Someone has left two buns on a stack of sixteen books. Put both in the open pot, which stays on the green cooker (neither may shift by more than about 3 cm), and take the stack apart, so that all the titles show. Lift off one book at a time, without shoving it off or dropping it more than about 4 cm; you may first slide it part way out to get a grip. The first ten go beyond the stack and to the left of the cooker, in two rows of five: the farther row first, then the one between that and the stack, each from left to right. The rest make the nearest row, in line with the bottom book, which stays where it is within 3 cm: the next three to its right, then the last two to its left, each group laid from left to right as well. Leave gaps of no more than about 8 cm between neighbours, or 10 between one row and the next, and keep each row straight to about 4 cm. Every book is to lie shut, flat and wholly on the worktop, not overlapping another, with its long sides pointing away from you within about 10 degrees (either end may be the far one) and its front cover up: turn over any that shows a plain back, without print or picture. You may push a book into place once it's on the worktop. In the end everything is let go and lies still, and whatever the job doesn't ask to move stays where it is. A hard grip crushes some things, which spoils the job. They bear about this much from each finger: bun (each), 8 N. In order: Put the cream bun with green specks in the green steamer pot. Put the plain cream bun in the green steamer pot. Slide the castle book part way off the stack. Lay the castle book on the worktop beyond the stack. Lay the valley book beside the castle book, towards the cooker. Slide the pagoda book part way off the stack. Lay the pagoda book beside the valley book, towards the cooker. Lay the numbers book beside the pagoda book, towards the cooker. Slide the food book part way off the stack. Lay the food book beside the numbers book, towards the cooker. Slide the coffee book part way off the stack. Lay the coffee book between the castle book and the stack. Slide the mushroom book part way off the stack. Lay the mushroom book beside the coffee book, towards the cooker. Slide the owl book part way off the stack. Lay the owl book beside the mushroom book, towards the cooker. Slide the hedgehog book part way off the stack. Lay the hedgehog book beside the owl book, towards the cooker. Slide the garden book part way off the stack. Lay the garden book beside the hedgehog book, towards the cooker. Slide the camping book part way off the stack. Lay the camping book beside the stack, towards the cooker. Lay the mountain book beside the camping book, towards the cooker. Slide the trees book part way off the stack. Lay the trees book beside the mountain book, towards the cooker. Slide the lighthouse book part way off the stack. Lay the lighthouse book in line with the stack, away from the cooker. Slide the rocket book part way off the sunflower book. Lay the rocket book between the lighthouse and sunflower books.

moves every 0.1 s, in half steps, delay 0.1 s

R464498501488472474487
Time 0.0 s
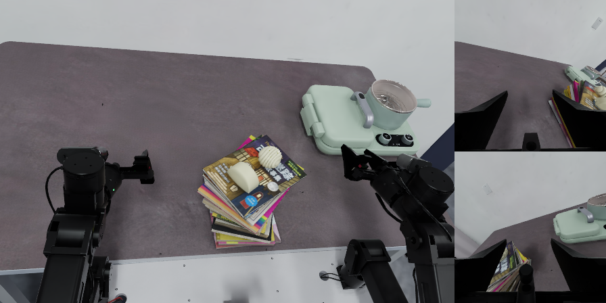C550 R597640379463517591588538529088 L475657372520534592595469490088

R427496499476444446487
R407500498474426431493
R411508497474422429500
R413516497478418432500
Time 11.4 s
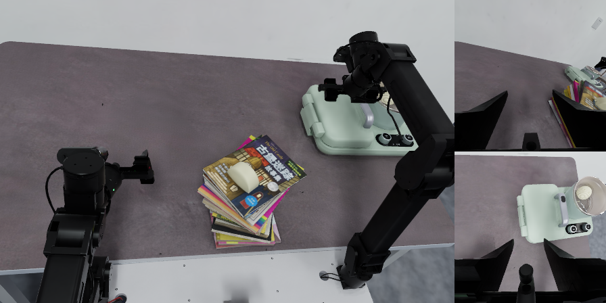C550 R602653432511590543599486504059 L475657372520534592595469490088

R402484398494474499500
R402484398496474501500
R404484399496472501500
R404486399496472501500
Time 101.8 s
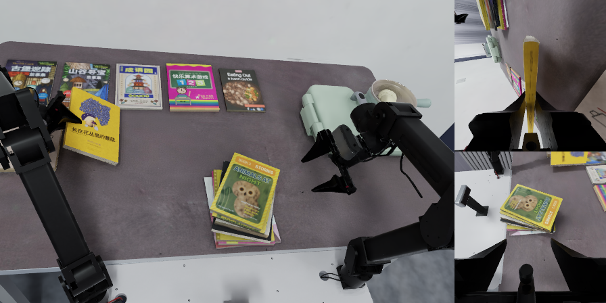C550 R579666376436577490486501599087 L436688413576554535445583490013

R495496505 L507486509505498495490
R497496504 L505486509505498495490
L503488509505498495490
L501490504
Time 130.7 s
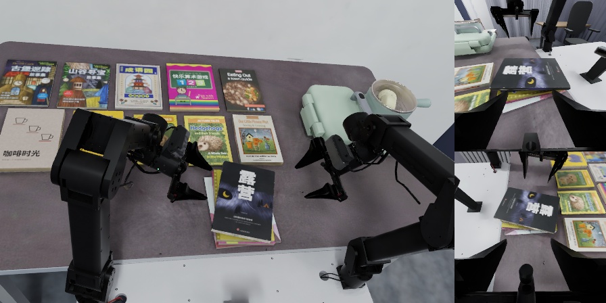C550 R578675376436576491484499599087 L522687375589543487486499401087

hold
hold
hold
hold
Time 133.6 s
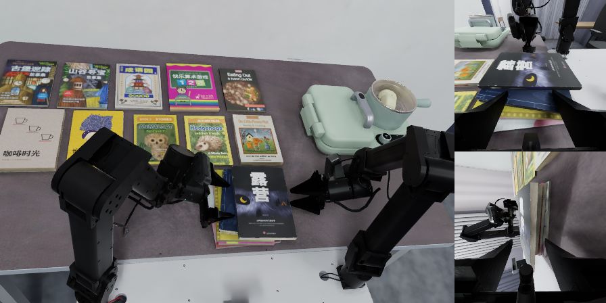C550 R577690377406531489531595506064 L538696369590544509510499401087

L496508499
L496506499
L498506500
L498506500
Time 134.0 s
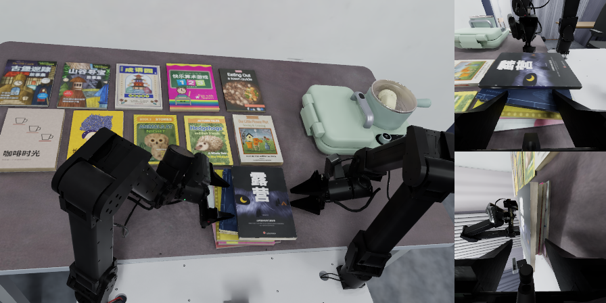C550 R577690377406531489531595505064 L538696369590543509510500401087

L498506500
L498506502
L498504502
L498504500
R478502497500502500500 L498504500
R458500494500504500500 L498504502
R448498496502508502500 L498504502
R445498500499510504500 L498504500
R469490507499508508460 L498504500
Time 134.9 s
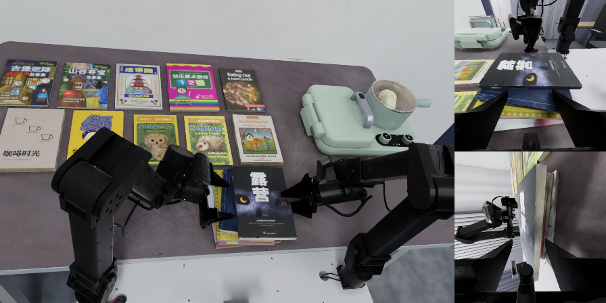C550 R569691374406533490532594505064 L538696369590543510510500401087

R494480513498506512460 L498504502
R507478507498502514460 L498504502
R505472505502498516469 L498504500
R504470503503498519482 L498504502
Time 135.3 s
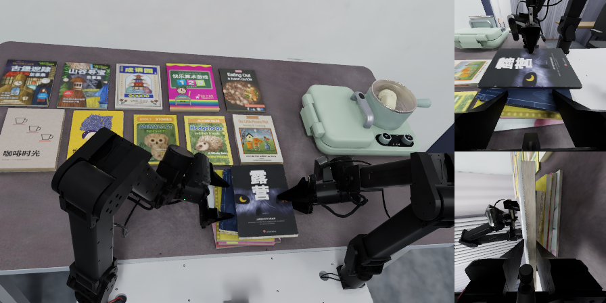C550 R568689375404528492528596503016 L538696369590543510510500401087

R508482501500500512486 L498504502
R520458503501502510487 L488492500
R532434505501502506487 L480480499
R564446522503508494490 L470470496498500512500
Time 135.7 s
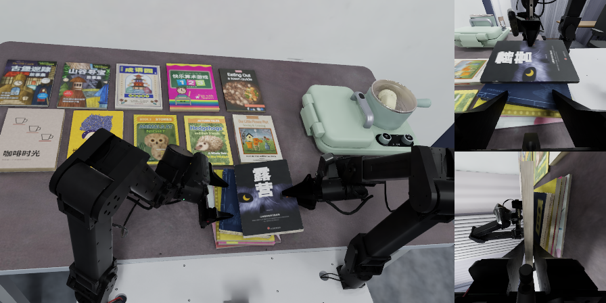C550 R571684376403525492524597503013 L536695369589545510512499401087

R589470540506516487490 L469462493499504522500
R605484540507514483490 L470452496502506525500
R608480532506508487490 L472448496504508525500
R598492519501496490490 L472450496502508525500
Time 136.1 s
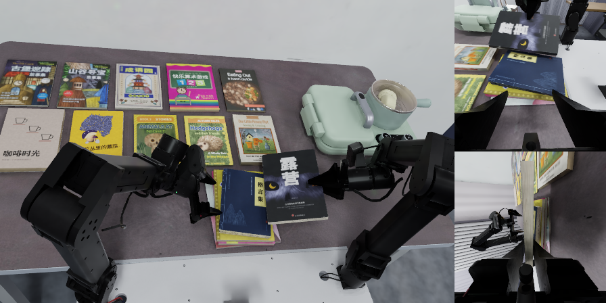C550 R589680383407536501536593503013 L528692368578562510516496401087

R588508507501484492490 L472448496502506525500
R563526497499476494490 L472448496503506523500
R544532492499474494490 L474446498503506523500
R519518493498484498490 L491458503505506509500
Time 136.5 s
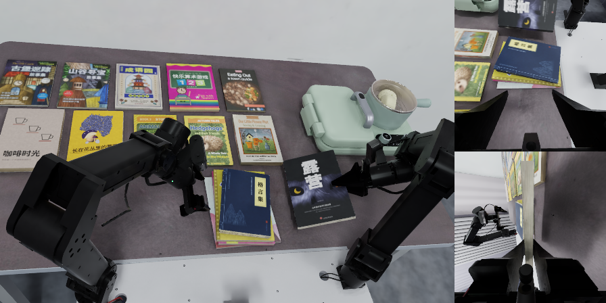C550 R604683386410544493543590506013 L521688367563577508517496402087

R505500497 L508470503507506497500
R496490499497502506490 L517474507508508489500
R496490501497504508490 L523472509510508485500
R496490501497504508490 L525470512510508485500
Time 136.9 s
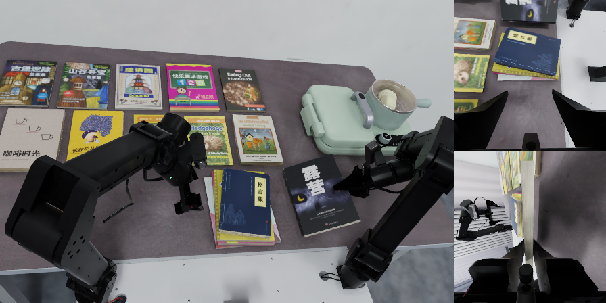C550 R606687385413547486546588510013 L517686366555583506518496402087

R496488501497504506490 L525470512510506485500
R496490501499504506490 L519476507508506487500
R495492503 L514486504505504493500
R497494504 L508492503
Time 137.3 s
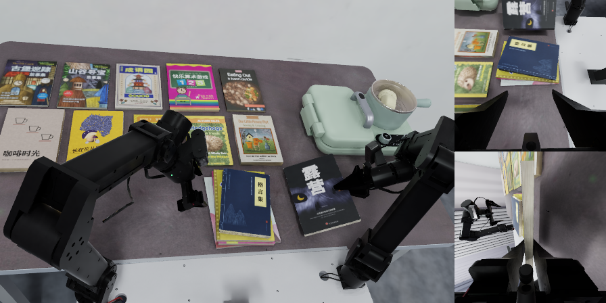C550 R606686384412545486544589509013 L519683367559581508516498401087

L504496501
hold
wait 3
R496514499
R492528499
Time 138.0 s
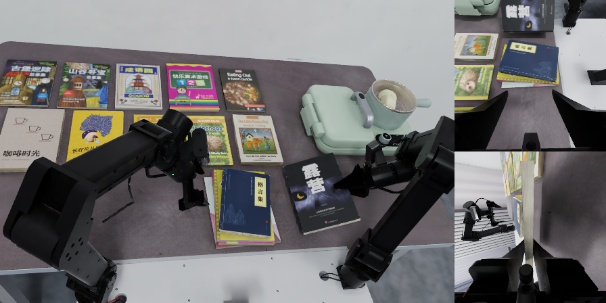C550 R606685385411544487543590509013 L520682368560580508514500401087

R490540499 L509518507499508482500
R490542501 L520534515499516464500
R492532501501500490540 L526544518501522456500
R496522501503500482540 L529538521505522452500
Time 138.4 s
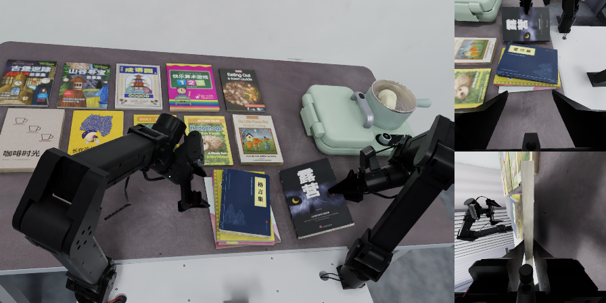C550 R604691384411543487542590509013 L521686369568573505511496401087

R498518502504500476540 L529536521507522451500
R500522498502498474540 L529536521507522451500
R502526498502498472532 L522530513507516469500
R504528499502498472517 L516522504504506486500
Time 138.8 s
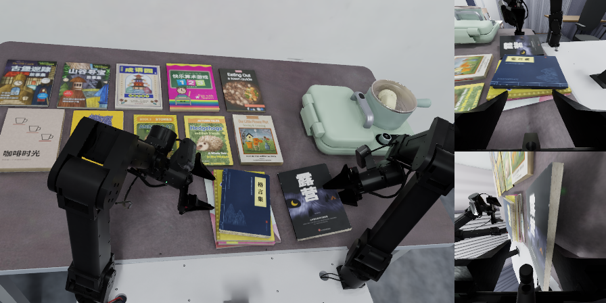C550 R602692384415551489551586509070 L526694372587549495496496400087

R524522502501498478500 L516512498
R542516504500498486500 L521508495
R552514506501496490500 L529506494498492502500
R552512502501494492500 L538508491498484502500
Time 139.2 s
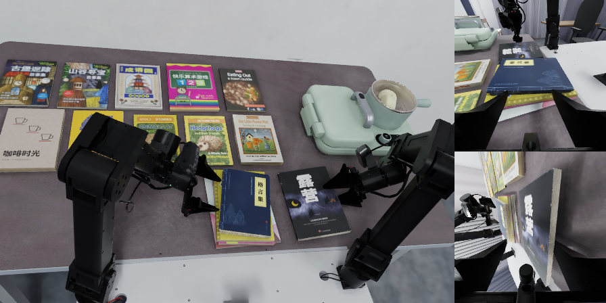C550 R605694385420559490559581509087 L530696373590543493492500400087

R546496501501494494500 L535504495498480502500
R538480500501494494500 L529506498497478504500
R479490493499496492500 L524510500497476504500
R421508486500498488500 L525512498499474504500
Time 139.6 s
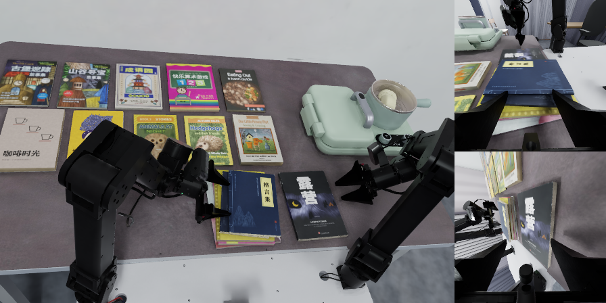C550 R612691387420559490558581509087 L537696370591542500501499400087

R393514488503500490476 L525514498497474504500
R394514494507504495476 L524514500497474504500
R394510492508502503487 L508510503500482502500
R394508492507498509500 L491510505499490504500
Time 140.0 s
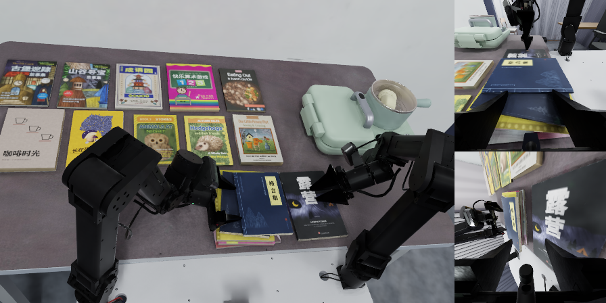C550 R590691381421560488559580511064 L543697368590543512514500401087

R412516493501496510500 L485512506497494504500
R430522496497498510500 L485512504
R463520503 L488510500
R488512512 L492508501
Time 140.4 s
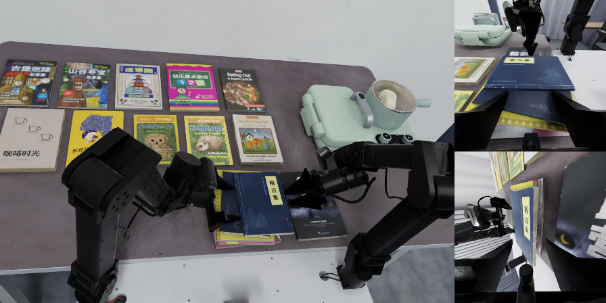C550 R574692377416552483551586509064 L542698369589543514517499401087

R502510514507500495500 L494508501
R502510510507500495500 L494508501
R502510510509500495500 L494508501
R502510510509500495500 L494508501
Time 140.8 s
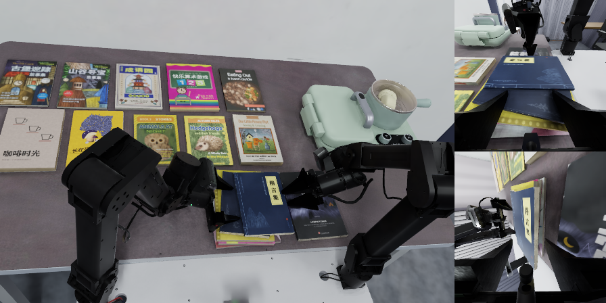C550 R573692377415551483550586508064 L541698369589543514516499401087

R503510509507498495500 L494508501
R503508505 L496506501
R502504502 L496506501
L496506501
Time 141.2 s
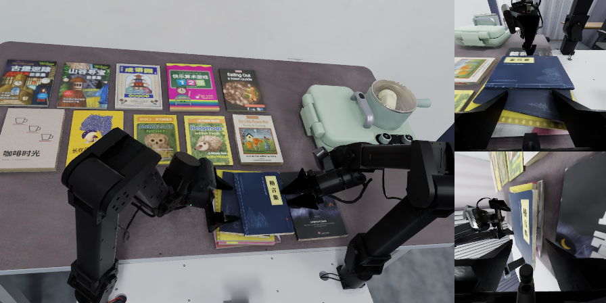C550 R573693378416552484551585510064 L541698369589543515516500401087

L498506502
L498506502
L498506502
L498506502
L498506502
L498504502
L498504502
L498504502
L498504502
R481500495500502500500 L498504502
R459500490500504500500 L498504502
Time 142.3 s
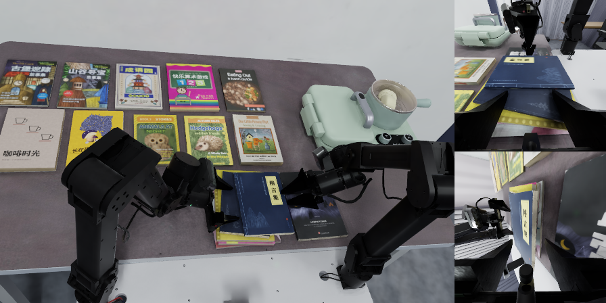C550 R572693378417553484552585512064 L541698369589543515516500401087

R447500490498508500500 L498504502
R446500494496510501500 L498504502
R474490500495508507460 L498504502
R499478506496506516460 L498504502
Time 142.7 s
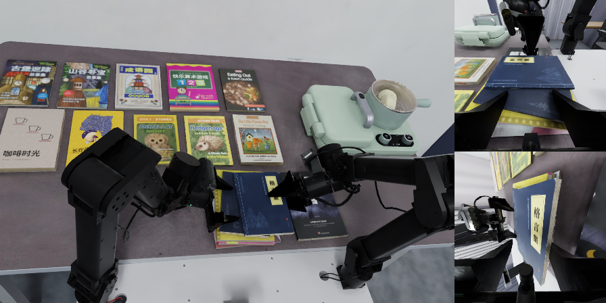C550 R564693375416553486552585511057 L541698369589543515516500401087

R510470503494504523460 L498504502
R508464499496500528469 L498504502
R508464499496498526482 L498504502
R514482500496502516490 L498504502
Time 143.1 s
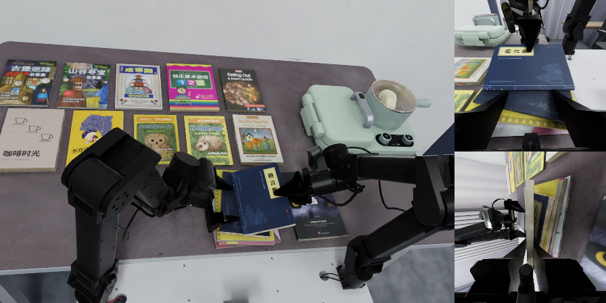C550 R565688376410541487540591509011 L541698369589543515516500401087

R524460500496502512491 L490492501
R532438503497500506491 L480480499
R528424490520476489491 L469470493498502512500
R522428477543452470491 L465462491499508522500
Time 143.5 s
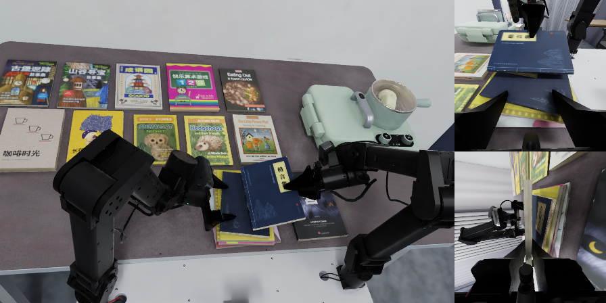C550 R570680378409539486537592511009 L537698369586548517521498402087

R529446470557436460491 L467456489498512526500
R537462471558432460491 L469450489500514524500
R548478479556428462491 L469450489500514524500
R552486488554424466491 L471448492500514524500
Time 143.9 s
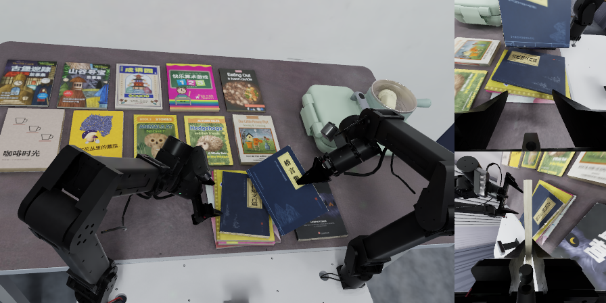C550 R575670374431568474545568558009 L528694369573567514521498402087

R559494497548418465491 L471448494498514524500
R564498503543416466491 L472448496499514522500
R572502509538412465491 L490458497503512509500
R575504509532410464491 L510468499505510495500
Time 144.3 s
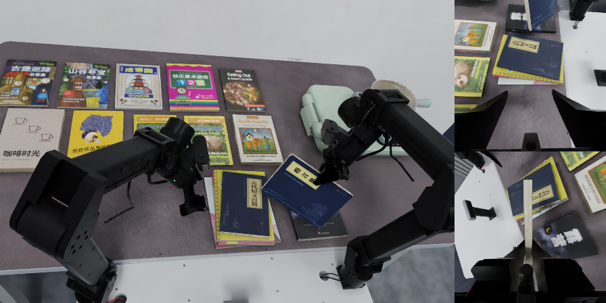C550 R585669374465590474517534593009 L519689367556583508519497402087

R579506510524408463491 L522472503506508487500
R581504512516406460491 L527470508509508483500
R583504512504404458491 L527470508509508483500
R583504510496404457491 L527470508509508483500
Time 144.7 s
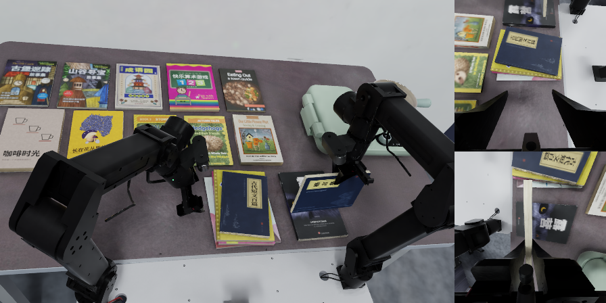C550 R598671376499598480473519594009 L517689366553585507518496402087

R584506508487406454491 L523474506506506485500
R581510510481408451491 L516484502503504490500
R577516513473412450491 L510492501503504494500
R574518517469414447491 L506496501
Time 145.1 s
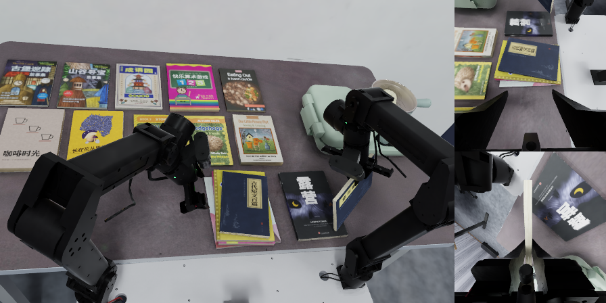C550 R615674378542590488429541558009 L520686368559581508515499401087

R568528518466416442491
R562536521464416440491
R548538519470430445491
R538534518477444452491
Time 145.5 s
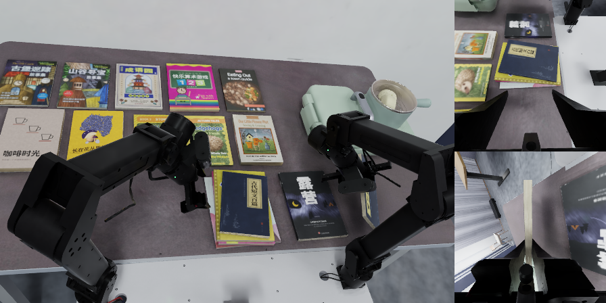C550 R625680381569572499429569513009 L521685368559580508514499401087

R523516511488468470491
R513498508496486483491
R510490503499494490491
R508490499497496491491
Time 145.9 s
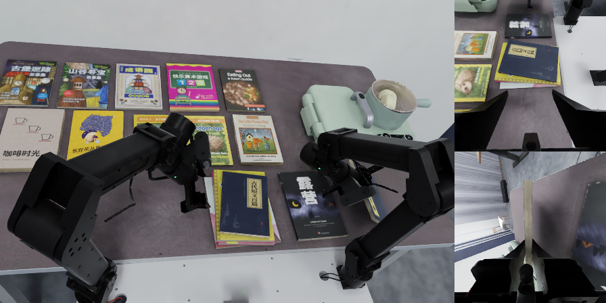C550 R629686383580559511441581492009 L521685368559580508514499401087

R509490497497496491491
R509490497497498493491
R507492497497498493491
R504494499
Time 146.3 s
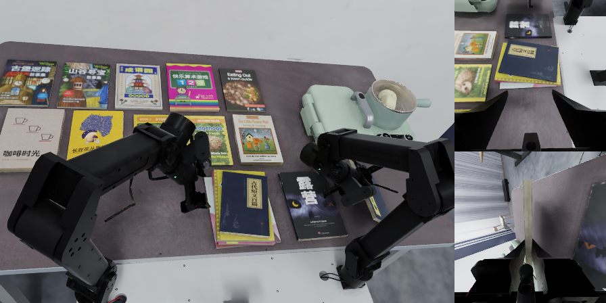C550 R629685383581558512443582491009 L521685368559580508514499401087

R504496499
hold
hold
hold
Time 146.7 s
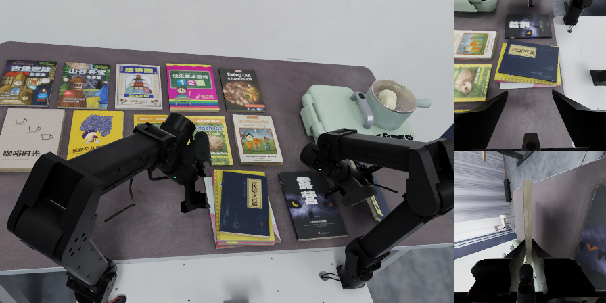C550 R630684383582557512444582490009 L521685368559580508514499401087

R504514501
R508528501
R510538503
R509538507
R503530507501500506540 L507516505501506482500
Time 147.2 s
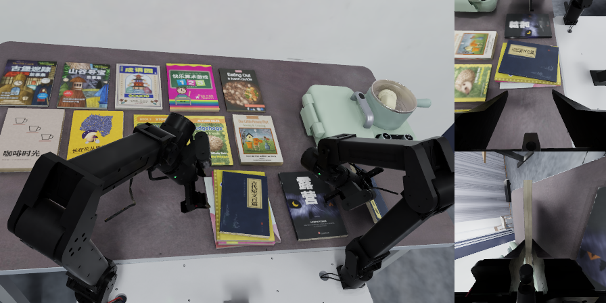C550 R631688382582556511445583489009 L521685368559580508514499401087

R499522506502500510540 L517532511501514464500
R495520503500500512540 L520544513501518456500
R494524501500500514540 L522540513505520452500
R492526499498500516535 L522536515505518450500
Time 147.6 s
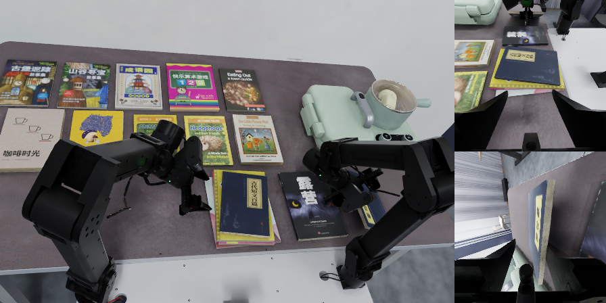C550 R633692383580558512443581489059 L524692370575566502506496400087

R492526501497502518520 L522536513505518450500
R476520498500502514506 L519528509505512468500
R458514496501502510500 L514522502504506486500
R449510492501502508500 L516512498
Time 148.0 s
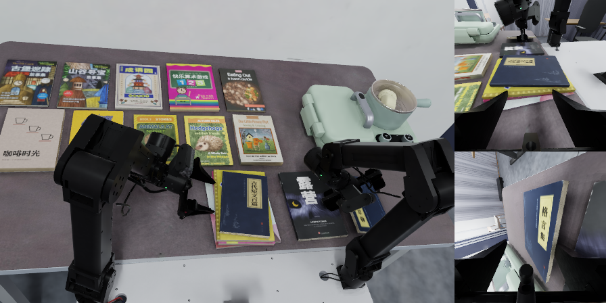C550 R631695383577562512439578488087 L527698372589545496496499400087

R451508491501504508500 L519508493
R459492490501504506500 L529506494
R463478488499506506500 L535512495
R442492483497512544500 L533516497
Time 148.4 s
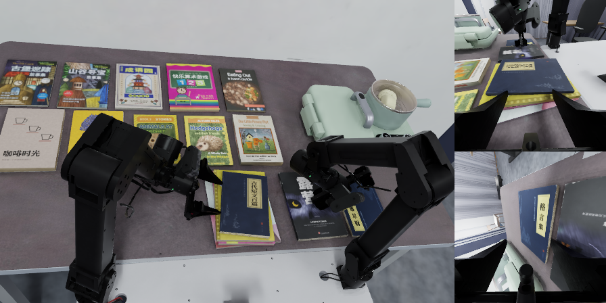C550 R623693383577563514439578488087 L533698372590543495494501400087

R418512478496516584500 L527520496495496503500
R400522479496516607477 L523518497495496503500
R391522482495510613477 L521514497495496505500
R387512485499506613487 L521514495495494505500
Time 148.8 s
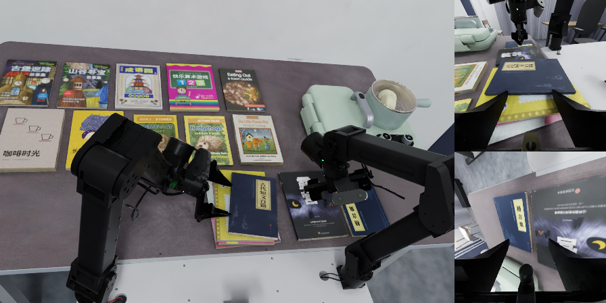C550 R612693380541591508409541495071 L539699372591542495494501400087

R383504487503504614500 L523512497497496506500
R380498488506502612500 L522512499497496506500
R378490490506500612500 L522512499495496505500
R383490487504498612500 L508512499497496504500
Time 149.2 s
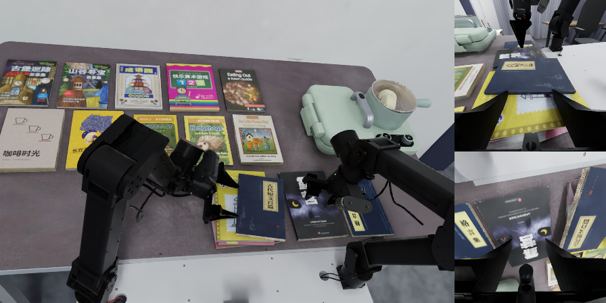C550 R598695376485598509401485500064 L543699371590542495494501400087

R389488484502496609500 L494512501497496504500
R412490483498494593500 L486512502497496504500
R432488484498494579500 L482516501497496504500
R458486494503496549500 L486514498
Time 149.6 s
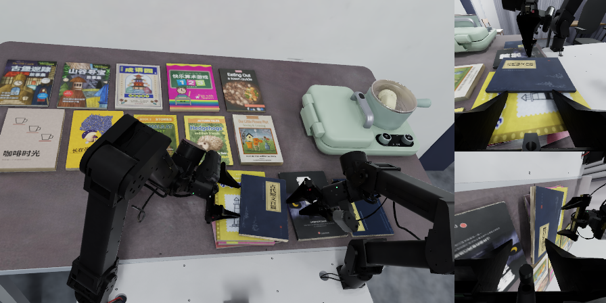C550 R580698370427569505431427502064 L544700371590543495495500400087

R475480504506498527500 L490510497
R486482510506498515500 L494508497
R489484506502500512500 L494508497
R489484504502500510500 L494508497
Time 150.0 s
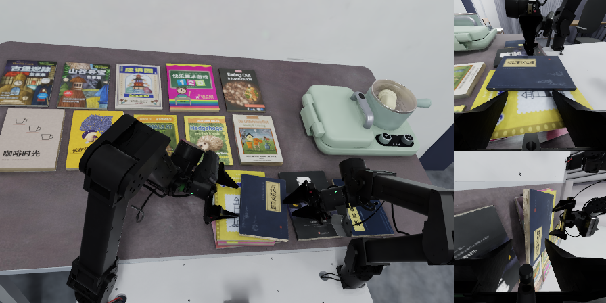C550 R577699369420559505441420500064 L543700372590543496495500400087

R489484504502500510500 L494508497
R491490503501500508500 L494508497
R496494501 L496508497
L496508497
